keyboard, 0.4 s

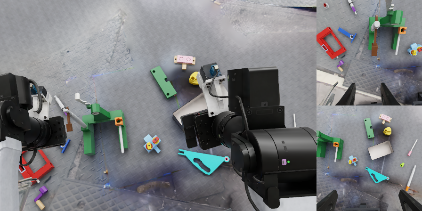R 109 459 146, -14 88 45, 96 1 28, 95. L -273 569 129, -5 99 13, 98 2 20, 40. Camera 875, 0 93 36, 100 0 0

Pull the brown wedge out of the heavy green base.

L> d2 f13 w14 k2 e1 x1
